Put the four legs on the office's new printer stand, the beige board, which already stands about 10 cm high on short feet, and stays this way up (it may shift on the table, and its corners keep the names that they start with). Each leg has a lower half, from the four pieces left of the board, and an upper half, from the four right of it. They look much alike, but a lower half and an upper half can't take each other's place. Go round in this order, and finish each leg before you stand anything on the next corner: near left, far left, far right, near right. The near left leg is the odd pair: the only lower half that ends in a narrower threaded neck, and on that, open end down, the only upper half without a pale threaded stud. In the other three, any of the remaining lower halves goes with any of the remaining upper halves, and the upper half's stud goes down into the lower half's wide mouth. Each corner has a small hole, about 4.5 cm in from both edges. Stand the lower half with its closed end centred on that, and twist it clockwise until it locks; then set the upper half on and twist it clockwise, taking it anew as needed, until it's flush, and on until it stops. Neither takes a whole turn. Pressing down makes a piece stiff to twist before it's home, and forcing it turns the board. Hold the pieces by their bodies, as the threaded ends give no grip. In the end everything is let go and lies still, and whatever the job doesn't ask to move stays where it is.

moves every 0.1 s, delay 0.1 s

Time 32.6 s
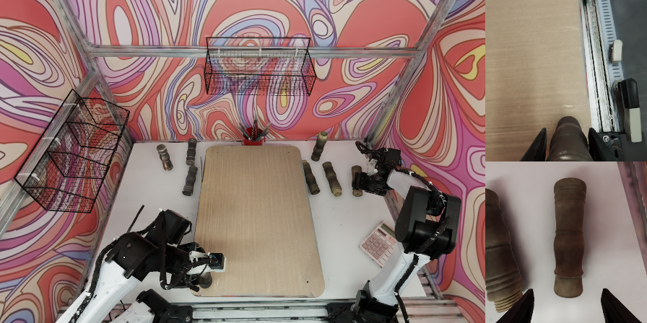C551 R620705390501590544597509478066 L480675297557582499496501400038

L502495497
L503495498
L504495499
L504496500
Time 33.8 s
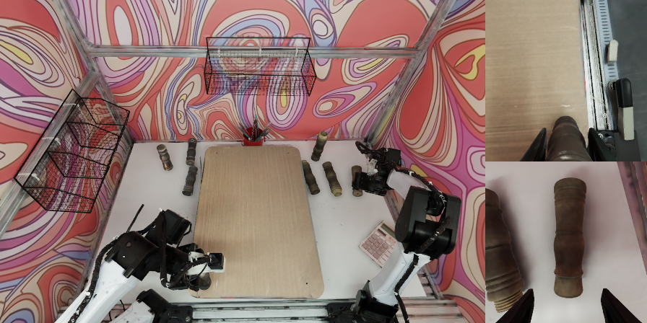C551 R620705390501590544597509478066 L480675296557582497497498400038

L502497502
L502498502
L502498502
L502498502
L502498502
L502498502
L502498502
L501498502
L501499502
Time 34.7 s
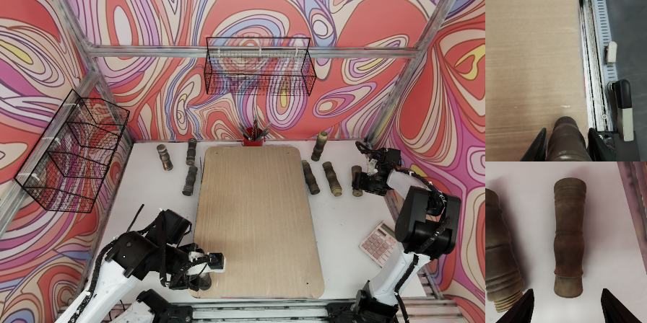C551 R620705390501590544597509478066 L481674296558582496497497400038

L501499502
L500499502
hold
L499501502
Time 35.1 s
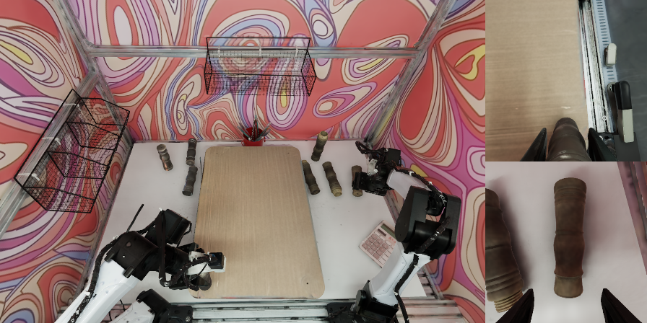C551 R620705390501590544597509478066 L481673296560580496496498400037

L497504501
L497504501
L499504501501499503506
L500503501
L500505501
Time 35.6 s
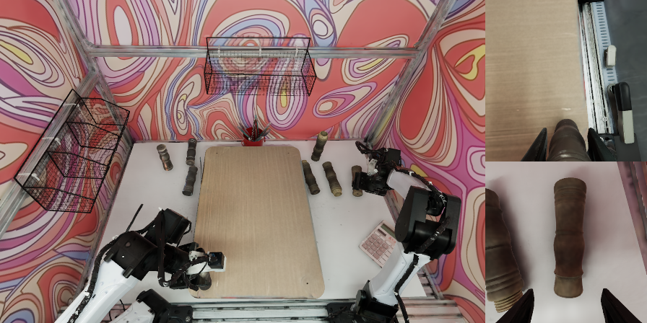C551 R620705390501590544597509478066 L481673296559581497496499400037

L499505502
L499506502
L498507502
L499507502
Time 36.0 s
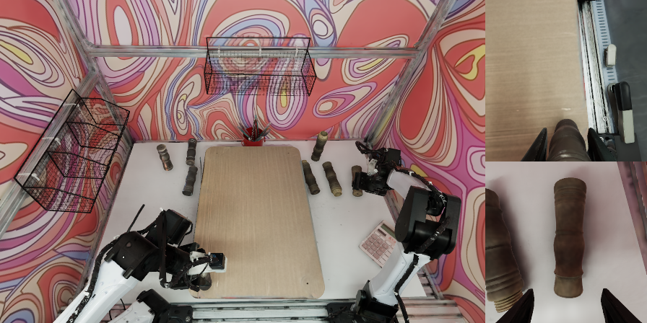C551 R620705390501590544597509478066 L482673296559581497496499400037

L499507502
L498507502501499501517
L498507502501499502517
L497509500499499503510
L494513497496498506500
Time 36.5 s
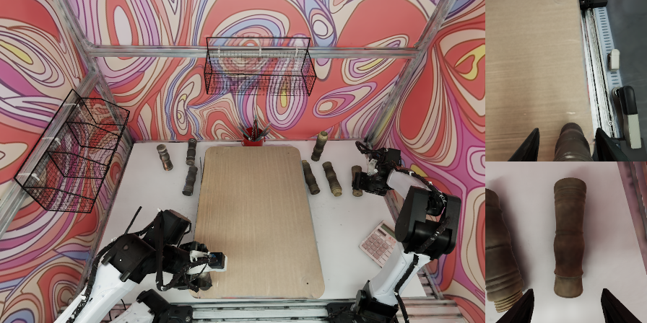C551 R620705390501590544597509478066 L483671297563578501496505400053

L493514496495498506500
L493514496495498506500
L492509499496491505514
L493504501497483504514
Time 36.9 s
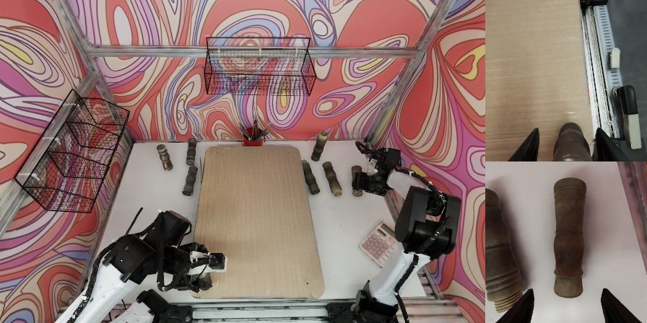C551 R620705390501590544597509478066 L482673297561579500497502400056

L493499502498477502508
L494496505499473501500
L495495509500470500500
L495496511500469500500
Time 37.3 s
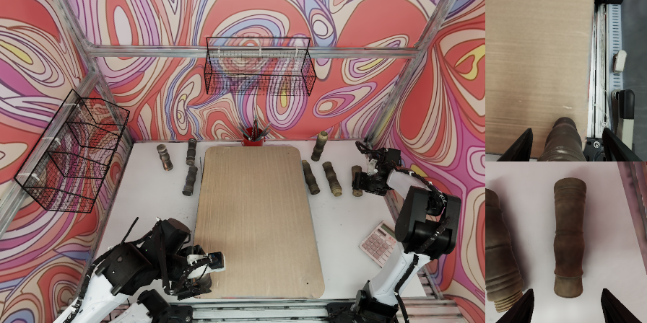C551 R620705390501590544597509478066 L481673296558581510517500401066

L495497513500467500500
L495496514501466499500
L495495515501465499500
L495495517502463498500
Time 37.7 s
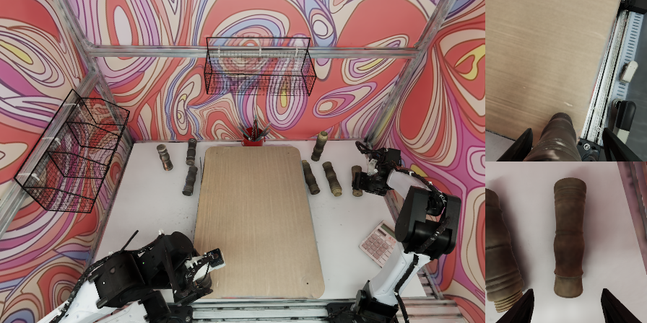C551 R620705390501590544597509478066 L480673295552583521539498408066

L494494518502462498500
L494493518503462497500
L494493517503461497500
L492492516503462498500
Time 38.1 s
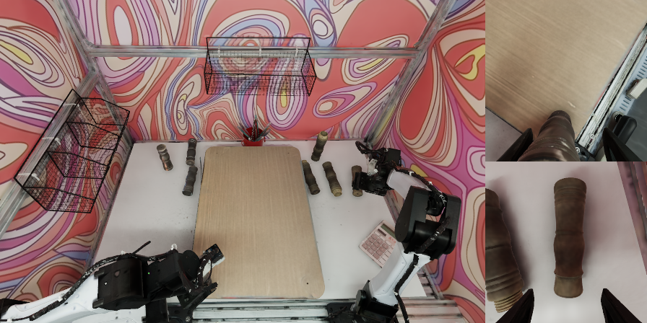C551 R620705390501590544597509478066 L480674296545583532560498420066

L492489516504462497500
L491488516504462496500
L491488515505463496500
L490489514505464496500
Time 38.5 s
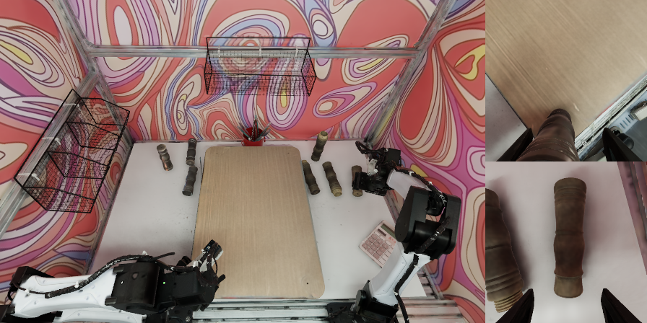C551 R620705390501590544597509478066 L480674297531584544583499444067

L489489513505465496500
L489489512505466496500
L489489512505469497500
L489489511505473498500
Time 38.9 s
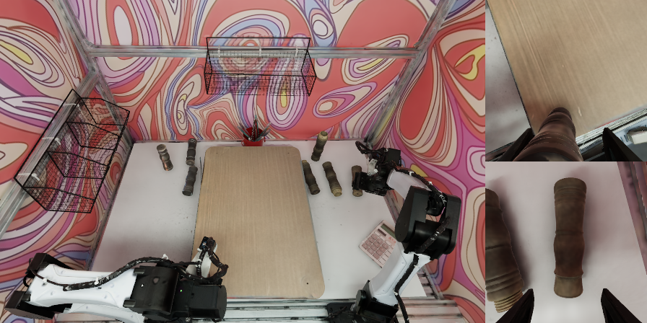C551 R620705390501590544597509478066 L480674298517584551596498472067

L489489510506479499500
L490489509506484499500
L491490509506490500500
L491489509506493500500
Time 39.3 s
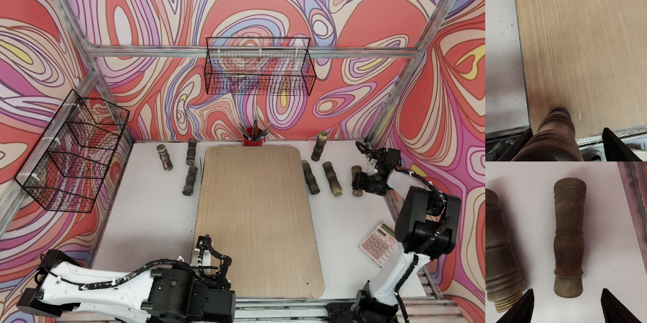C551 R620705390501590544597509478066 L480674298509584553599497488067

L492489509506496501495
L493490509506498502495
L493490509506499502492
L493490508506499502492
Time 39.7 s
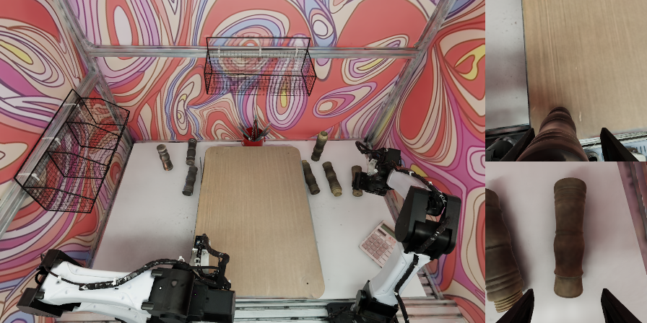C551 R620705390501590544597509478066 L479674299508584554600496492060

L494492507505499502492
L495494505504500502492
L497497503502500501492
L499499501501500501492
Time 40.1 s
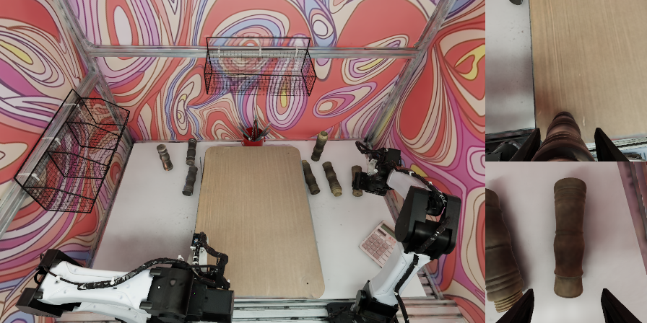C551 R620705390501590544597509478066 L477672300506582558600498492048

L500500500500500500492
L501500500500500500492
L502500500499500499492
L502500499499500499492
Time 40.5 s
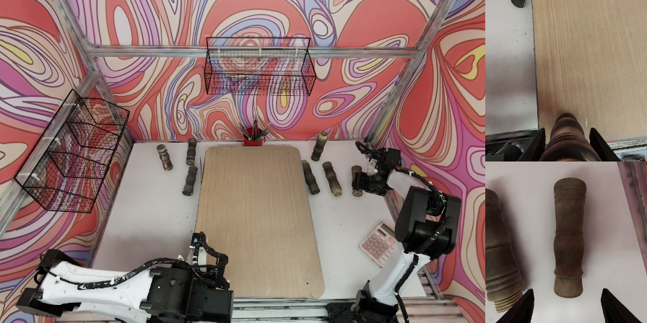C551 R620705390501590544597509478066 L477672301505581558600499492041

L502500499499500499495
L502500499499501499495
L502500499499500499506
L502500499
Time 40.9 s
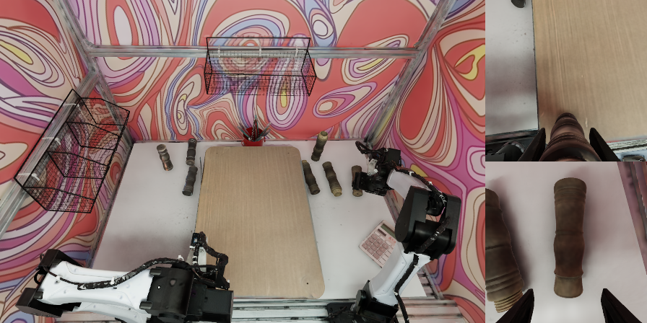C551 R620705390501590544597509478066 L477672301505581558600499492041

L502500499
L502500499
L502500499
L502500499
hold
L501501499500505500500
L502502499500509500500
L502503499500515500500
L500504501501520500500
L500506502502523502500
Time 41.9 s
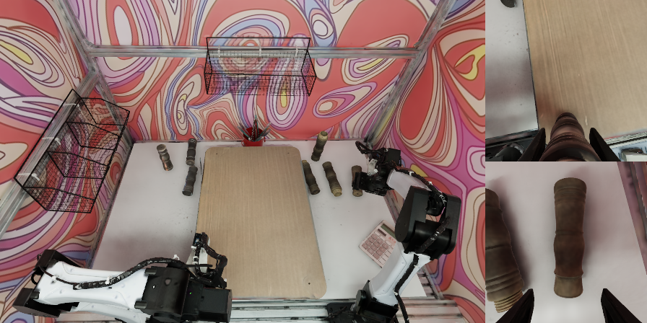C551 R620705390501590544597509478066 L478672300513582556598497482041

L501507501502525503507
L505507500503527503500
L505507499502528504500
L505507498503529504500
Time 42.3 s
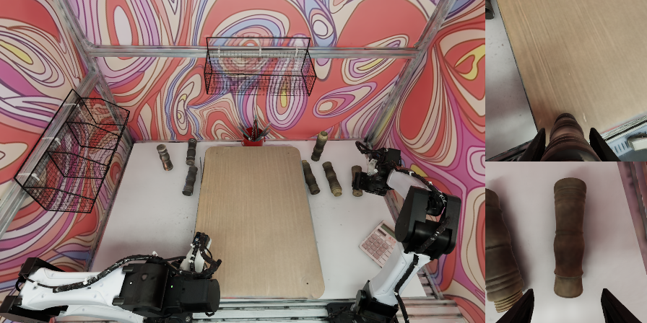C551 R620705390501590544597509478066 L478672301526581552592496461041

L505507497502529505500
L506507496502530504500
L507506495502531504500
L509505493502526502500
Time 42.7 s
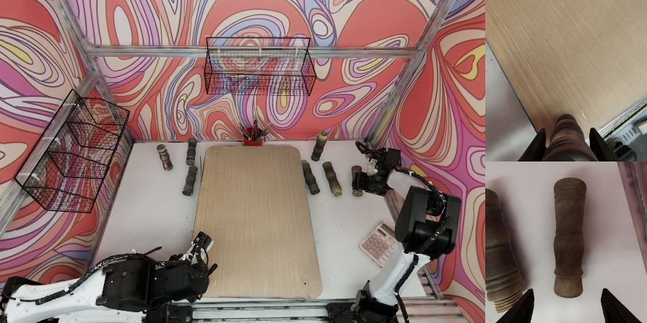C551 R620705390501590544597509478066 L476672301535581547582497443041

L511505492502520502500
L511505493501515501500
L510505494500511500500
L510505494500509500500
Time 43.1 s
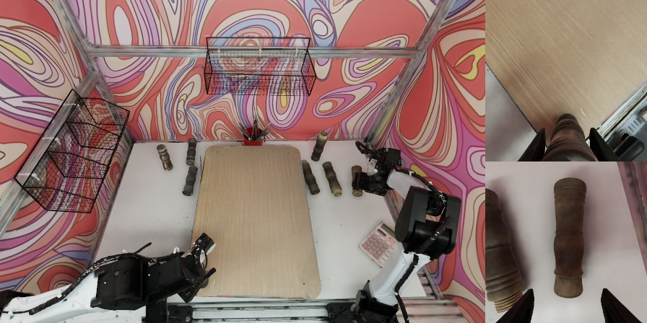C551 R620705390501590544597509478066 L476672301538581545577500436041

L510505494500509499500
L509505495499507499500
L506505495499504499500
L503505496
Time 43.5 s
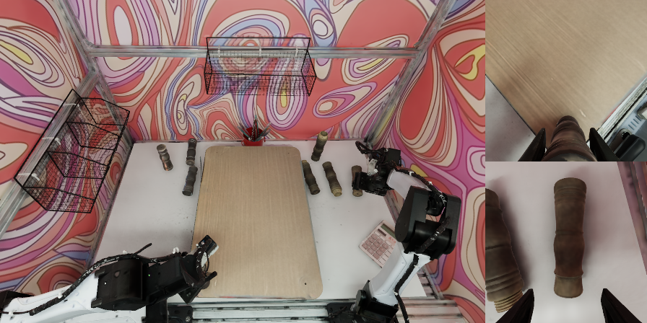C551 R620705390501590544597509478066 L479672300542580543571500430040

L500504498
L497504500498498501500
L496504500498497501500
L496503500498498501500
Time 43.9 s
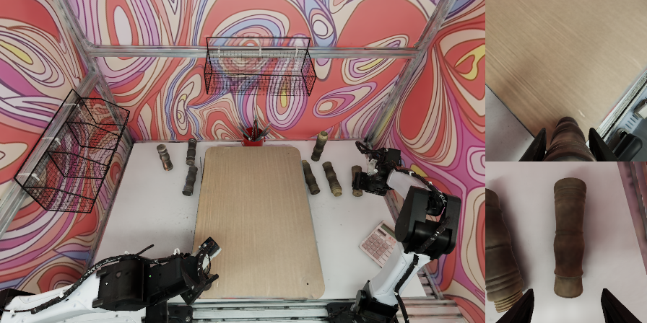C551 R620705390501590544597509478066 L480672300543580542570500429039

L496504500498498502500
L496503499
L496503499
L497503499
L497503500
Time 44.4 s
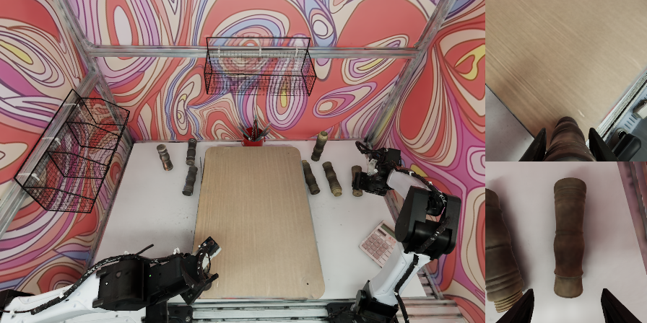C551 R620705390501590544597509478066 L480672300543580542571499429039

L497503500
L498503499500504502500
L499503499500509502500
L500503498500518502500
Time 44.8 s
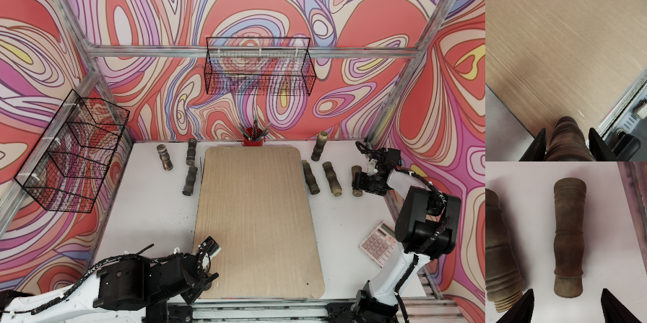C551 R620705390501590544597509478066 L480672300543581540571498429039

L502503496501525502500
L504501494503531501500
L505500493505534501500
L504499494506527501500
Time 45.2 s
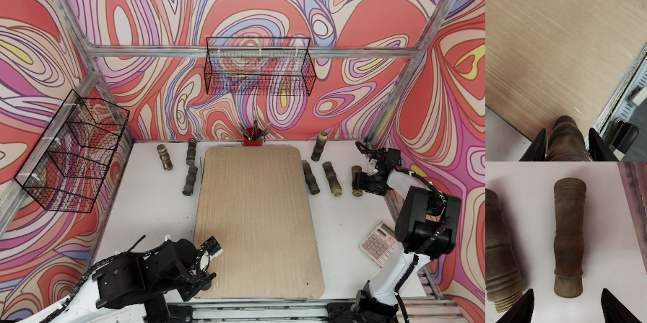C551 R620705390501590544597509478066 L480674299550582528556495417039

L503498495506519501500
L502497497506512500500
L502497499504508500507
L502497499503506499500
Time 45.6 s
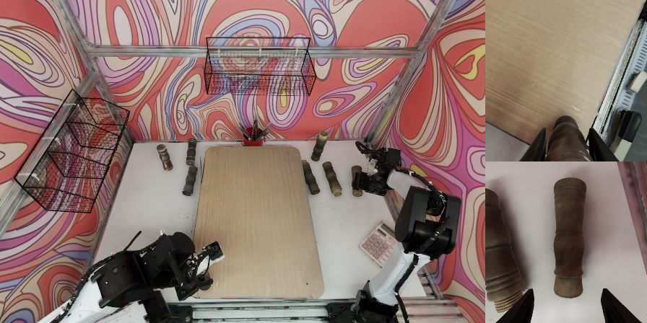C551 R620705390501590544597509478066 L480674298552582524545498411039

L502496499503505499500
L502496499503504499500
L502497499502503499500
L501497500
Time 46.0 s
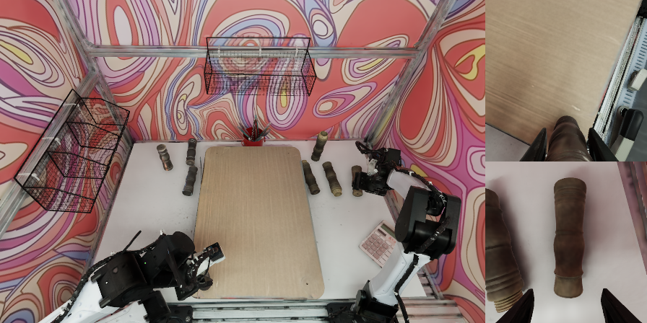C551 R620705390501590544597509478066 L480674298552582524543499410038

L501497500
L501497500
L501497501
L501497501
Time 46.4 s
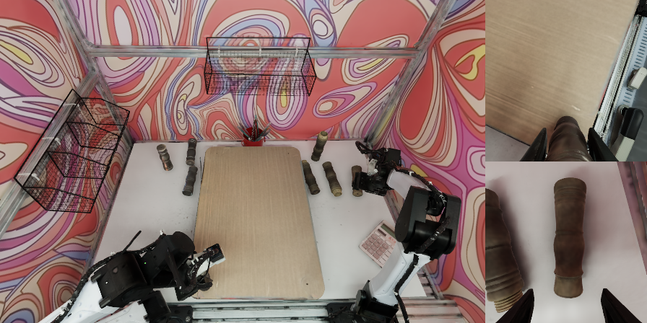C551 R620705390501590544597509478066 L480674298552582523541499409038

R501507502 L500498501501500498504
R502513505500501500500 L500500500
R502521508 L500500500501500499528
R502528510 L501500501501499499528
R502527511 L494491501500498500517
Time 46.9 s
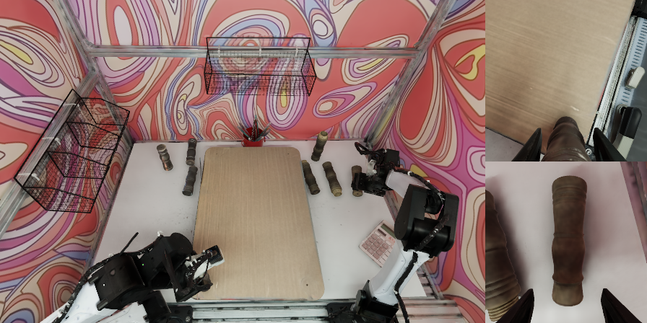C551 R620710391501590543597509478066 L480674297554581522539499408064

R502523511 L488482500501497501500
R502517510 L482471498501496501500
R502514510 L479463498502496500500
R501508508 L485461501502493499500
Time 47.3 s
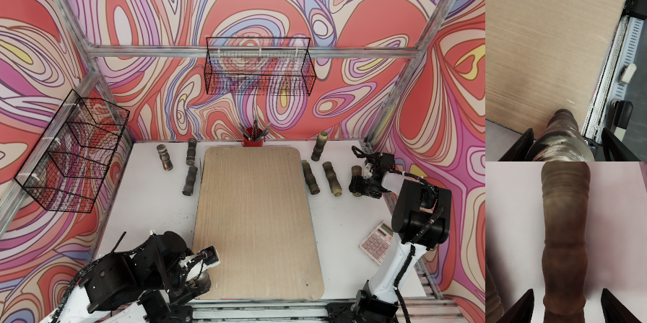C551 R621716393501591542597509477066 L477667295555580522539498408065

R501505506 L493462503501492498500
R501502505502501499494 L501462505499490496505
R500501505501501499494 L505462510498486495505
R500502503501501500488 L509461514497483492500
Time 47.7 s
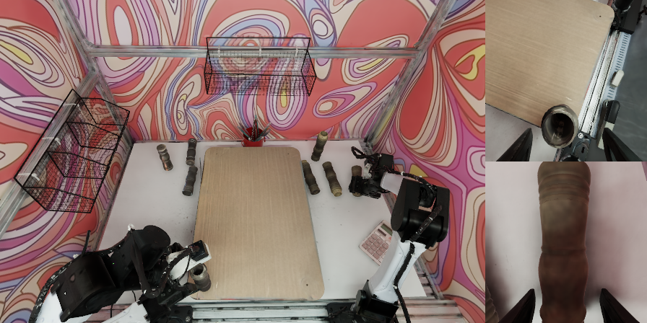C551 R621717394501590543597509477062 L476656293559578523540497408068

R499502502500501500488 L511460517497481489500
R499502502500501500488 L515463521496479485500
R499502502500500500488 L519464523496479482500
R499501502500500500488 L524468526496479479500
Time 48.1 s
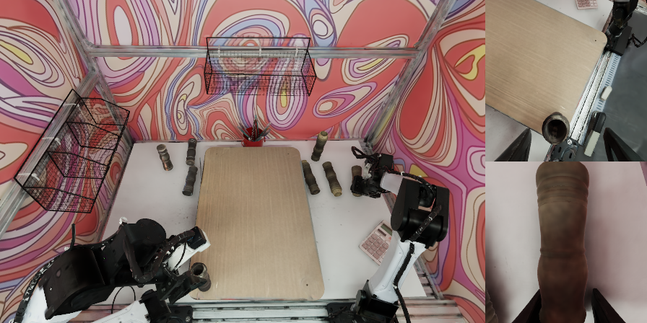C551 R621717394502590543597509476045 L479645294564573525548488413069

R499500502501500500488 L527469528496480476500
R499500501500500500488 L529472530496480474500
R499500501500500500488 L529477529496481473500
R500500500500500500494 L528479529495482472500
